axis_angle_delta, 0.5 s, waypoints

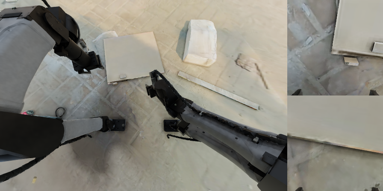R 257 -42 74, 72 35 -60, 43 -90 -1, 69. L 296 263 166, 12 3 -99, 35 -94 1, 69. Camera 62 4 550, 24 1 -97, 1 -100 0

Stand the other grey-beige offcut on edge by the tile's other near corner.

right position: -1.4 -19.5 -0.2; rotation: -0.44 0.66 0.61 30.8; gripper: 6.8
left position: 1.4 -7.5 -6.0; rotation: -0.21 0.82 -0.54 12.3; gripper: 6.8
